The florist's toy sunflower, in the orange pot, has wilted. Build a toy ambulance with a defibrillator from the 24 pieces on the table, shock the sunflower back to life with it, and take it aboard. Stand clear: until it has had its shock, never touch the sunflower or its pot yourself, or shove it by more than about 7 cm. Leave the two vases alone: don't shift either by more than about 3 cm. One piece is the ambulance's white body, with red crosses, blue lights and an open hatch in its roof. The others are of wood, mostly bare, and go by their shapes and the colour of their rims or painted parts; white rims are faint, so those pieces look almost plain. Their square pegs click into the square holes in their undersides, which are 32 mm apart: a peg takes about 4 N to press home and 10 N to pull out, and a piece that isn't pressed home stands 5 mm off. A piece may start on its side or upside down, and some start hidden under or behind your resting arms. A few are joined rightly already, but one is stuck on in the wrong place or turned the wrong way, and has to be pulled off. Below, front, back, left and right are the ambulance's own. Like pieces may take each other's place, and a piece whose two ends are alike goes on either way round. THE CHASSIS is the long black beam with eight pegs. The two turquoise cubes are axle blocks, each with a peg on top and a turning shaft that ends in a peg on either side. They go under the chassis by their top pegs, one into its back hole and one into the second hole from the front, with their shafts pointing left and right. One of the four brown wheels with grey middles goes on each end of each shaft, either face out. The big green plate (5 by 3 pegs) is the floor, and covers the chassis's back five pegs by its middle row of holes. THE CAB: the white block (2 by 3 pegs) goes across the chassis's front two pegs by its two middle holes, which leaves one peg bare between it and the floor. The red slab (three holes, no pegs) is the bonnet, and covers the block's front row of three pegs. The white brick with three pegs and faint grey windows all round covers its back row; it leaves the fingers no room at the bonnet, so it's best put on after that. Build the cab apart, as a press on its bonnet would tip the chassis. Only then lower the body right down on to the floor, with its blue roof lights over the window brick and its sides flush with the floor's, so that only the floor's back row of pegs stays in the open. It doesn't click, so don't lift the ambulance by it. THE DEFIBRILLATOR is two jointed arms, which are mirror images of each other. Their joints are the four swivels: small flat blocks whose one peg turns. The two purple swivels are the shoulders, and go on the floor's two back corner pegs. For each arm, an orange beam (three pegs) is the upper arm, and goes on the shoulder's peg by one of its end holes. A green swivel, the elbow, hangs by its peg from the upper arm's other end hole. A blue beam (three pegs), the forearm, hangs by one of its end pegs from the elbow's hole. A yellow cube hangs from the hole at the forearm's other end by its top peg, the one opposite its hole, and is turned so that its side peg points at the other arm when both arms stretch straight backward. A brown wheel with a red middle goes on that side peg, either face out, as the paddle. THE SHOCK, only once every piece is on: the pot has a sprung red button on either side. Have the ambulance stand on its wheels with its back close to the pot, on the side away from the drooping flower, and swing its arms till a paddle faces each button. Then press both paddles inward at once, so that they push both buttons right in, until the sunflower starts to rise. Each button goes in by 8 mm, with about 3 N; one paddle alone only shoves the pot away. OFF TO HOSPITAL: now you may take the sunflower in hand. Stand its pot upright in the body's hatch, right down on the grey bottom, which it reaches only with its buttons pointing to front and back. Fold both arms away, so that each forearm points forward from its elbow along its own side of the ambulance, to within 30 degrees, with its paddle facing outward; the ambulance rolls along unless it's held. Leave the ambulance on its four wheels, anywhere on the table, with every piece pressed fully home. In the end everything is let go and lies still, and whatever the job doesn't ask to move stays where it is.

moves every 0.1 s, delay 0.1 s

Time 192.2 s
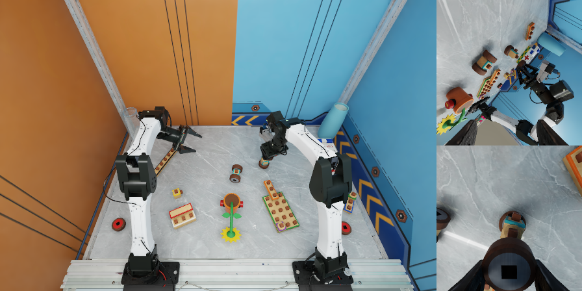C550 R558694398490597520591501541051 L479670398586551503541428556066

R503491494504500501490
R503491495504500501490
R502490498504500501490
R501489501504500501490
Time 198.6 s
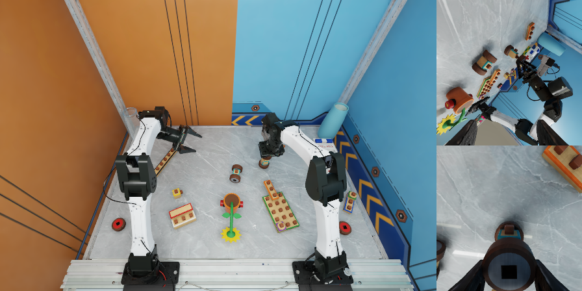C550 R557699402497597525599499515051 L479670398586551503541428556066

hold
hold
hold
hold
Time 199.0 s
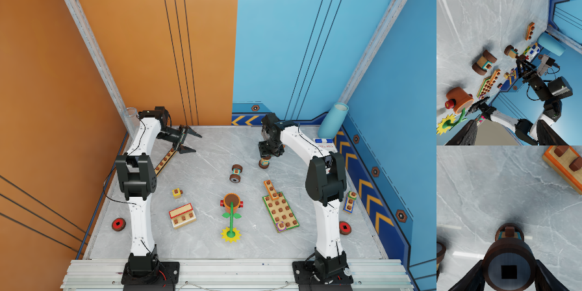C550 R557698403497597525599499515051 L479670398586551503541428556066

hold
hold
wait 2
R500502499
R500504499
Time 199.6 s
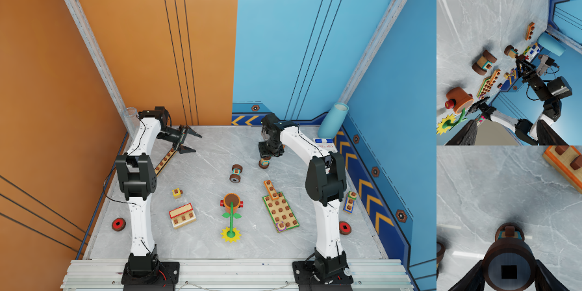C550 R557699402497597525599499515051 L479670398586551503541428556066

R500505499499500500490
R500504501
R500506499498500500490
R500509498
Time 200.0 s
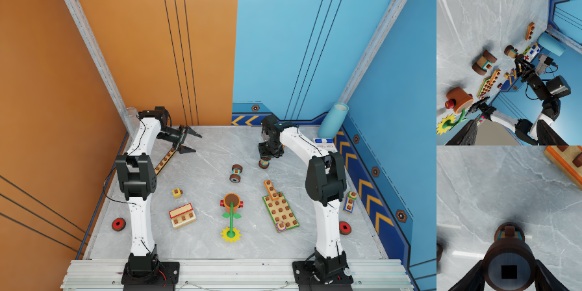C550 R557700402497597525599499515051 L479670398586551503541428556066

R501511497497500500490
R501513495496500499490
R501511496496500499490
R501509497497500500490
R500503499498500500490
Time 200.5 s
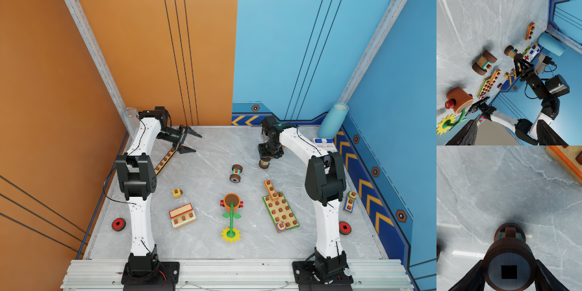C550 R557701402497597524599499515051 L479670398586551503541428556066

R499498501500500500490
R499498501
R499498501
R499498501
R499498501
R499498501
R500498501
R499498501
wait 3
R501508496498501500490
R503517491496502500490
R504523487493502499490
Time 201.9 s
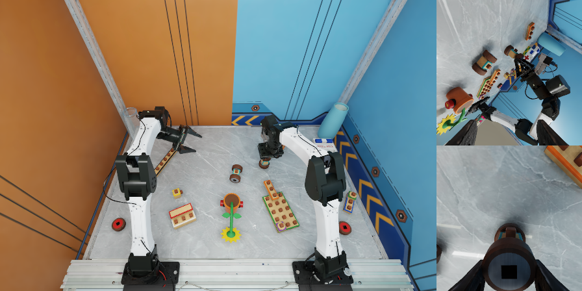C550 R557701402498597524599499514051 L479670398586551503541428556066

R505526485492502499490
R506529480489501498490
R507534476487501497490
R508536473485500496490
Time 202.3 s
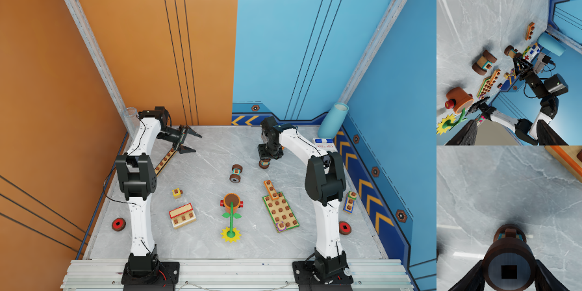C550 R557703402498597524599499513051 L479670398586551503541428556066

R509540469483500496490
R510541468485500496490
R510542466488500496490
R510542467488500495490
R509541468486499493490
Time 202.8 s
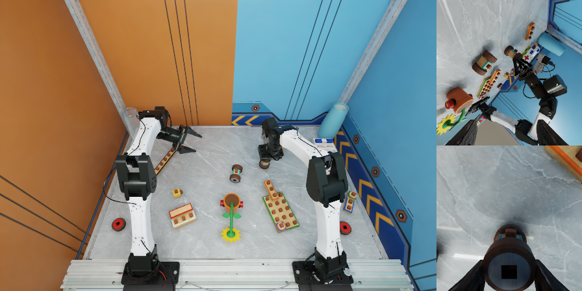C550 R557703401497596527599500512051 L479670398586551503541428556066

R508541470482499492490
R508540472481500491490
R508538474478500493490
R508538476476500495490
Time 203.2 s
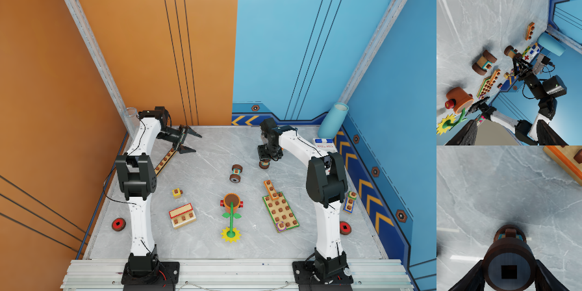C550 R557703402500597526599497513051 L479670398586551503541428556066

R508538475477500497490
R510538473479501499490
R510538472481501501490
R508538472482500502490
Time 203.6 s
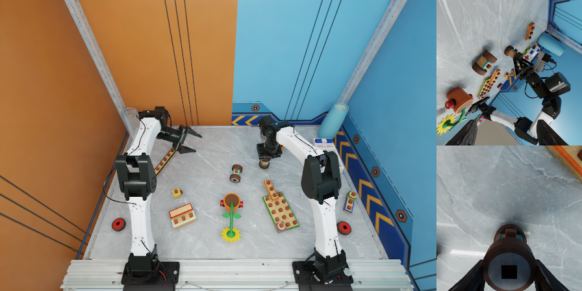C550 R556703402501598521599497513051 L479670398586551503541428556066

R508539470484500503490
R508540467487500504490
R508541466488500502490
R507541466488499500490
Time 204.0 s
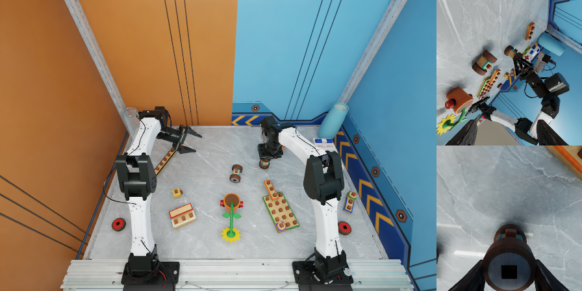C550 R557703402497597523599500512051 L479670398586551503541428556066

R506540469484499496490
R507539471482499494490
R507532477484499495490
R506525482488499496490
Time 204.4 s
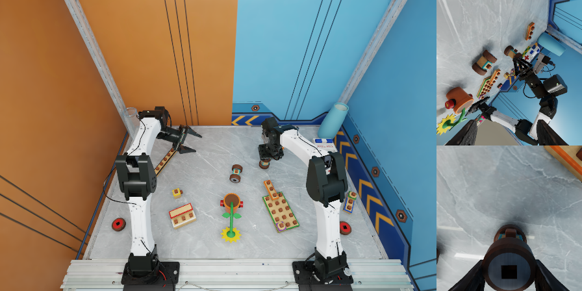C550 R557703402497597525599500512051 L479670398586551503541428556066

R504519487492499497490
R503513491495499498490
R502507496497499499490
R500500500500499500490
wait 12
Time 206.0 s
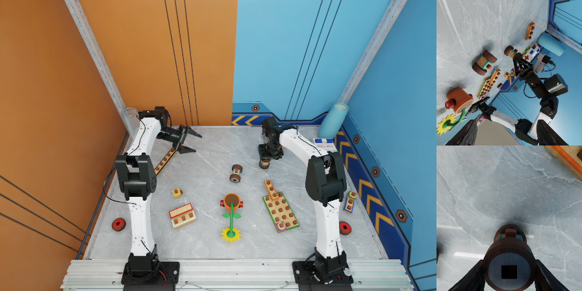C550 R557703402497597524599500513051 L479670398586551503541428556066

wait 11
R500494500
R500487501501500500490
R499480502
R498473507504500501490
R497471509505500502490
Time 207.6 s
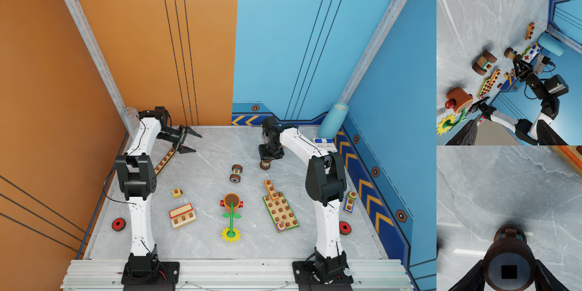C550 R557700400498597522599500513051 L479670398586551503541428556066

R497473508505500502490
R498481506504500501490
R499486505504500501490
R498489505504500501490
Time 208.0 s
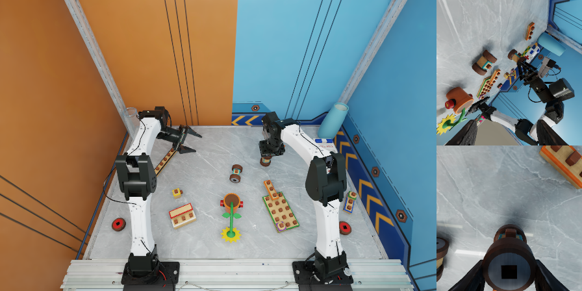C550 R557696401497597523599500513051 L479670398586551503541428556066

R498489506504500501490
R498489507504500501490
R498489507505500501490
R497489508505500502490
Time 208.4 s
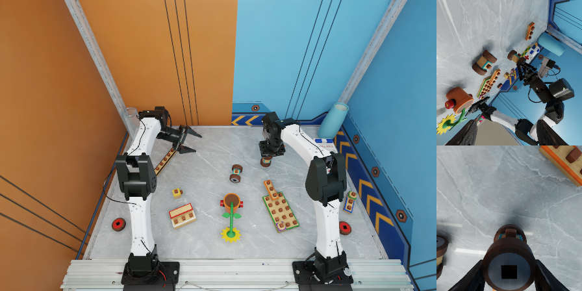C550 R557696400498598522599500513051 L479670398586551503541428556066

R497489508505500502490
R497489508505500502490
R497489508505500501490
R497489508505500501490
R497489508505500501490
R497489509505500502490
R497489509505500502490
R497490508505500502490
R498492507504500501490
R498492507504500501490
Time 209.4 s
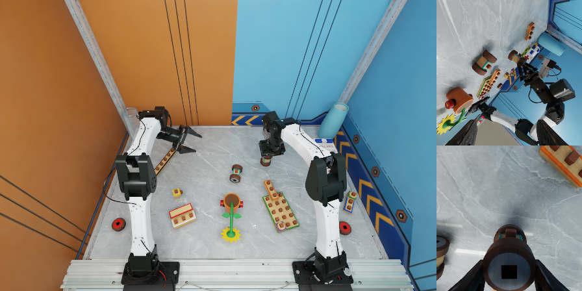C550 R557696401497597523599500513051 L479670398586551503541428556066

R498492507504500501490
R498492507504500501490
R498492507504500501490
R498493506504500501490
R498494505503500501490
R499495504
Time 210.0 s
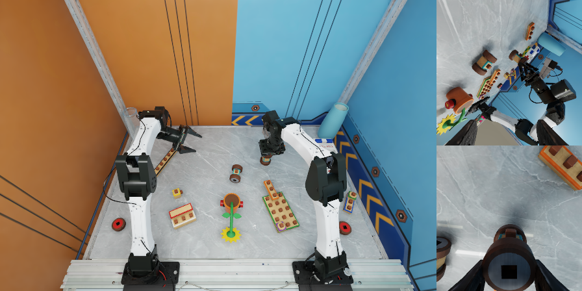C550 R557695401497597524599500513051 L479670398586551503541428556066

R499495503
R499496503
R499496503
R499497503
R499484503
R499472503
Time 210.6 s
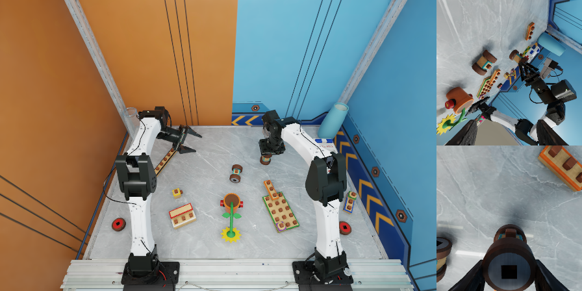C550 R557694402497597524599500513051 L479670398586551503541428556066

R484468500508491501490
R471476493511483500490
R457490486515474499490
R446487489522469501490
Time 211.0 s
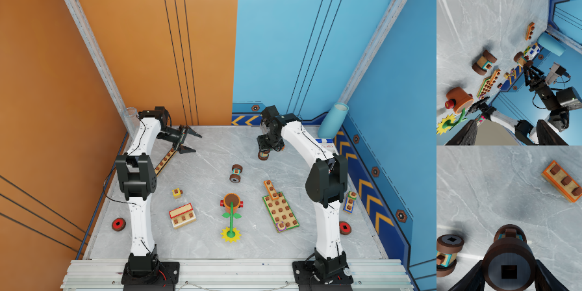C550 R552688402494595530598499522051 L479670398586551503541428556066

R442481498529466503490
R441476505533466504490
R440476509535466504490
R438476508536467504490
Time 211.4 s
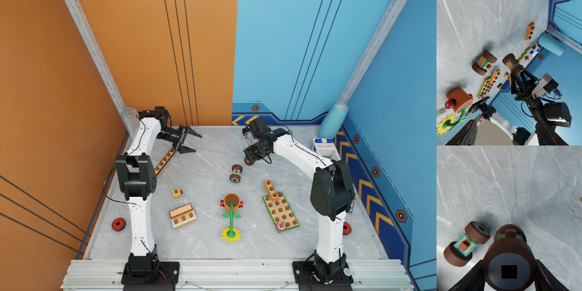C550 R533690395481588544582489556051 L479670398586551503541428556066

R437476508537468504490
R437473507538468505490
R437475504538469505490
R437475501538470505490
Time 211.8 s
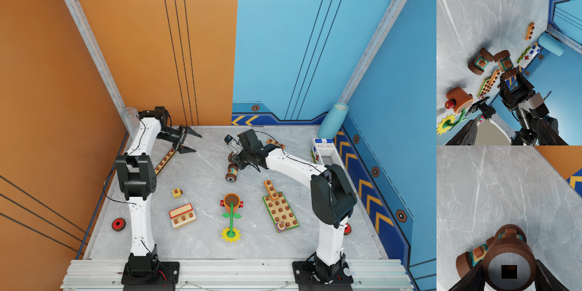C550 R515690395464573558560470574051 L479670398586551503541428556066

R441474500536473505490
R443472501535475506490
R454475504530481507490
R465483505524486506490
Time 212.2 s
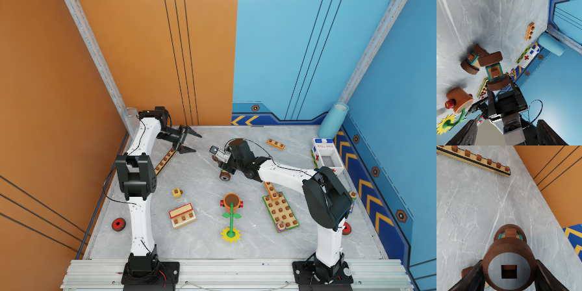C550 R499686393447555565540448576051 L479670398586551503541428556066

R479488504516491505490
R488488504511495505490
R493488503507497506490
R494491502505498505490
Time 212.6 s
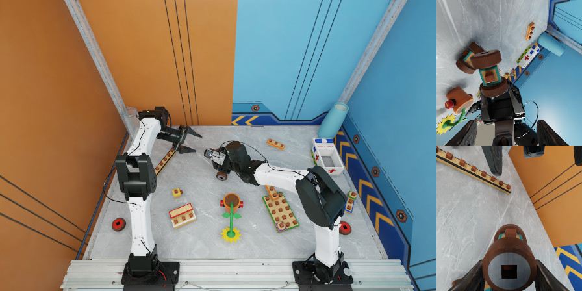C550 R495685394443548567535441573051 L479670398586551503541428556066

R495493500504498505490
R495494500504498505490
R495494500504498505490
R496494500503498505490
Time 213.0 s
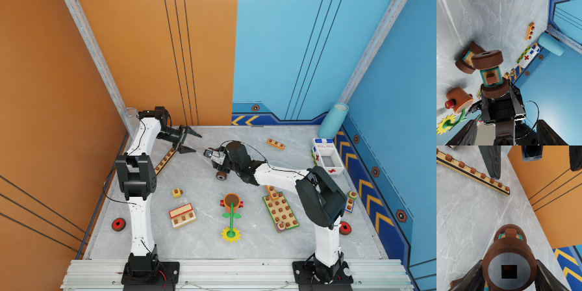C550 R495685394443547567535440572051 L479670398586551503541428556066

R496495500503498505490
R496494500503498505490
R496495500503499505490
R496494501503499505490
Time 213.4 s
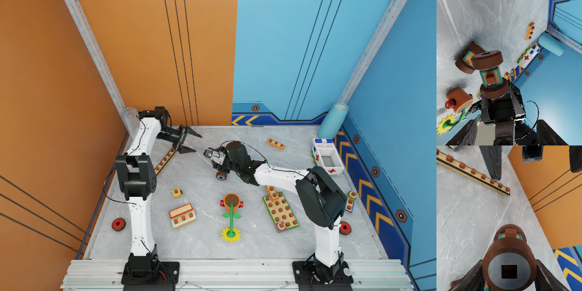C550 R494685394442547567535440572051 L479670398586551503541428556066

R496495501503499505490
R496494501503499505490
R496494501503499505490
R496495501503499505490
R496494501503499505490
R496494501503499505490
R496494501503499505490
R496494501503499505490
R496494501503499505490
R497495501503499504490
R497495501502499504490
R498496501501500503490
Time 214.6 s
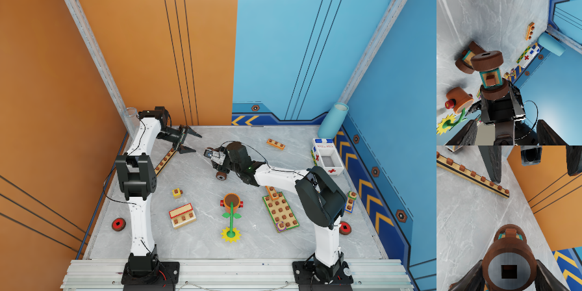C550 R494684394441545567536440572051 L479670398586551503541428556066

R498497501
R499498501
R499498501
L501510500494499503500
R499498501 L502521501488497505500
R499498501 L505528501485496507500
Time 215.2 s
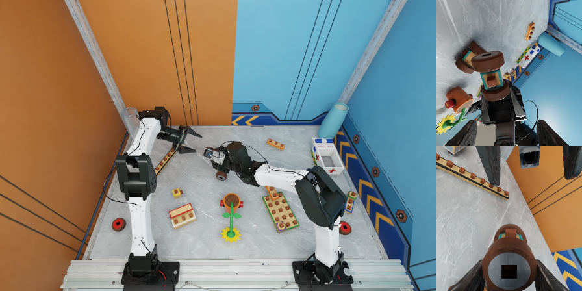C550 R494684394440544567536440571051 L479670398586551502541429558066

R499498501 L507533501485496507500
L509530500486497507500
L509526500489498506500
L506525501490498506500
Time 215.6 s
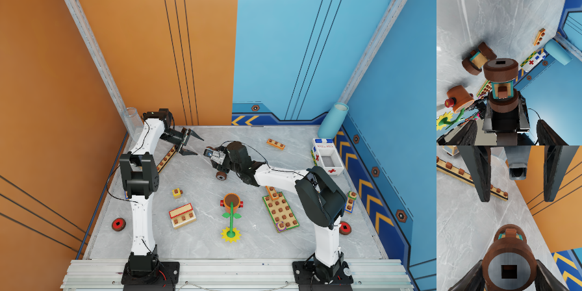C550 R493683394440543567537440571051 L482677397583555498542439567066

L503521502493498505500
L504518502495498504500
L505515502497499503500
L507516500497499502500
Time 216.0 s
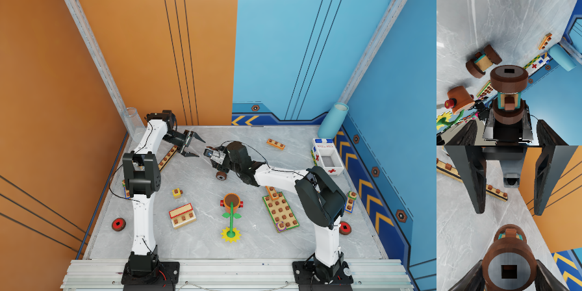C550 R493683394440543567537440571051 L482680398582557497542442570066

L509516499497500502500
L507514499497500502500
L505509500
L502508500
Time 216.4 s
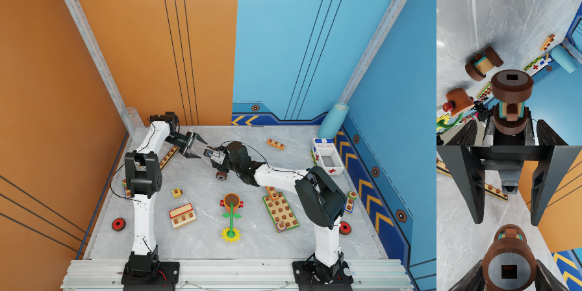C550 R493683394440543567537440571051 L485682398582557496543443570066

L501508500
L501508500498499502500
L501508499498500502500
L501508499498500502500
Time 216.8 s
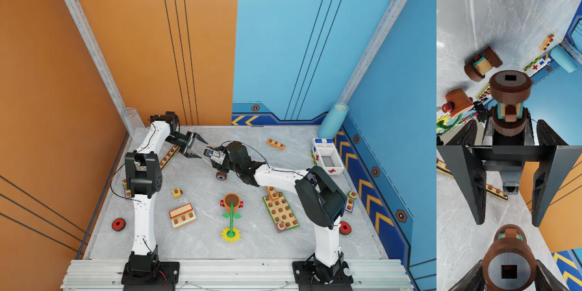C550 R493683394440543567537440571051 L485682398582557497542443570066

L501507499498500502500
L501507499498500502500
L503508499498500502500
L506510499
L508510499
L510511499
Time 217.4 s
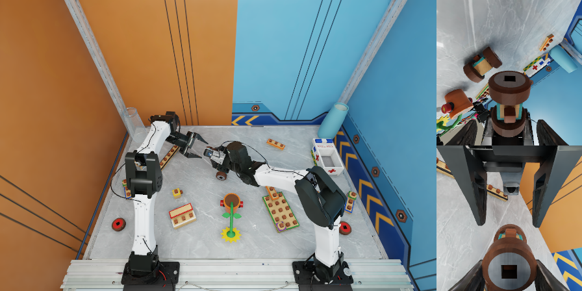C550 R493683394440543567537440571051 L486683398582557497543443570066

L510510499
L508510499499500502500
L508510500
L508508500
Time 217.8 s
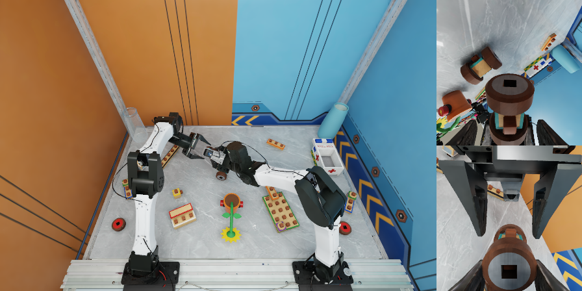C550 R493683394440543567537440571051 L488684398582557496543444571066

L508507500500501502500
L509508500
L509508500
L509509501
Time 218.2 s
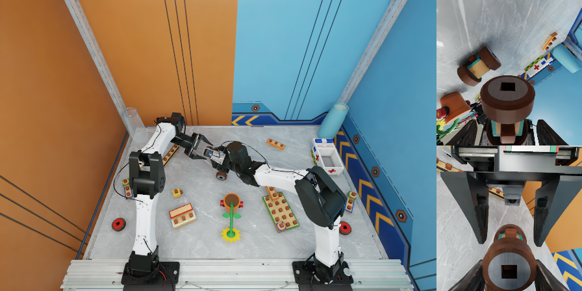C550 R493683394440543567537440571051 L491684398582557495543443570066

L509510501
L509511500
L507511500499500502500
L504511500
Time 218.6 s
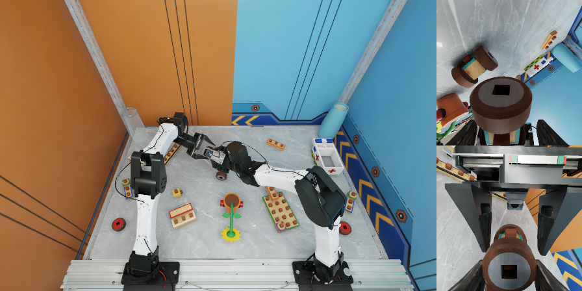C550 R493683394440543567537440571051 L493685398582557495544443569066

L502508501
L501509500
L501509500
L501509500
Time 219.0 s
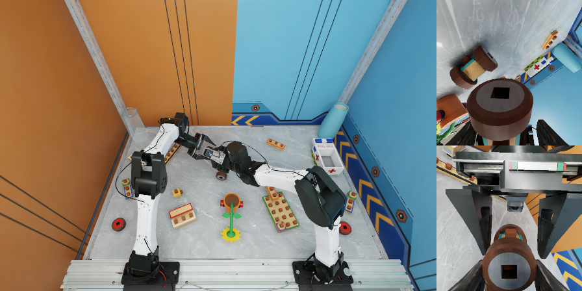C550 R493683394440543567537440571051 L494685398582557495544442569066

L501508499
L501508499
L501509499
L501508499
L501508499
L500508499
L501509499
L500509499
L501508499
L501508499
L500508500
L500508499
L501508499
L501508500
L500508499
L500508499
L500508499
L500508500
L501508499
L501508499
L501508499
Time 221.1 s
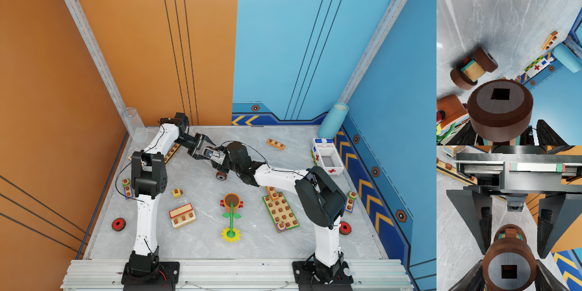C550 R493683394440543567537440571051 L494686398582557496544443569066

L501507499
L501507500
L501506500
L501507500
L501507500
L501507500
L501507500
L501507500
L501506500
L501506500
L500506500
L500506500
L500505500
L500505500
L500505500
L501505500
L500505500
L500505500
L500504500
L500504500
L501504500499500500460
